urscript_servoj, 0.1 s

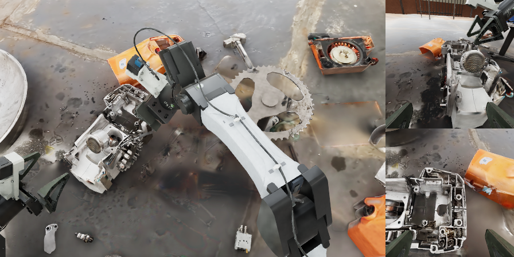R joints 34 135 127 -41 -19 -21, 475 94 147, 33 61 -72, 88 -47 0, 91. L joints 30 72 13 38 60 14, 301 298 131, 84 -52 -18, -52 -85 7, 91. Camera 63 -29 800, 47 3 -88, 5 -100 0
servoj([0.5954, 2.3626, 2.2154, -0.7198, -0.3287, -0.3606]) # right
rq_move(4) # right
servoj([0.5266, 1.2576, 0.2255, 0.6660, 1.0499, 0.2523]) # left
rq_move(2) # left

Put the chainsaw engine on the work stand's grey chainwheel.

servoj([0.6174, 2.3888, 2.2382, -0.6988, -0.3161, -0.3391]) # right
rq_move(0) # right
servoj([0.4826, 1.3094, 0.1945, 0.7943, 0.9998, 0.2755]) # left
